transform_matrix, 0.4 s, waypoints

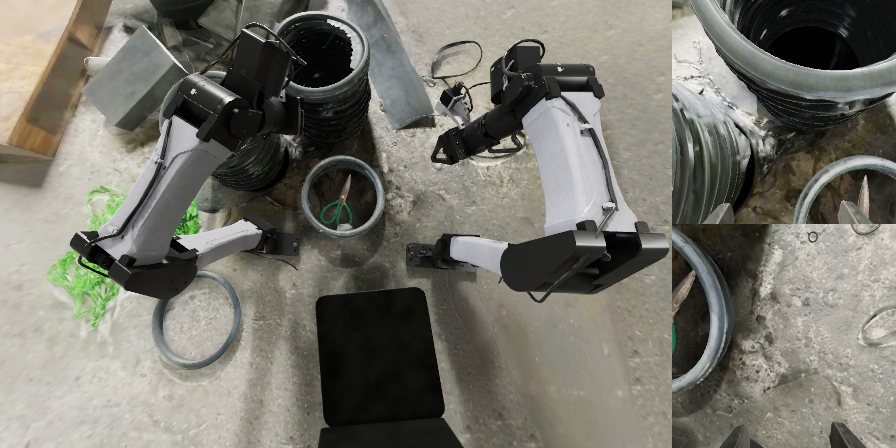R 231 -198 190, 9 29 -95, 50 -84 -21, 47. L 262 172 265, 61 -3 -79, -5 -100 0, 60. Camera -72 14 717, 20 6 -98, 9 -100 -4
right matrix: 0.863 0.496 0.094 0.231 0.452 -0.842 0.293 -0.198 0.225 -0.211 -0.951 0.190; gripper: 0.047
left matrix: 0.791 -0.047 0.610 0.262 -0.037 -0.999 -0.028 0.172 0.611 0.000 -0.792 0.265; gripper: 0.060

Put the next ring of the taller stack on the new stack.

right matrix: 0.863 0.496 0.094 0.231 0.452 -0.842 0.294 -0.198 0.225 -0.211 -0.951 0.190; gripper: 0.048
left matrix: 0.835 0.012 0.550 0.367 0.003 -1.000 0.016 0.206 0.550 -0.012 -0.835 0.293
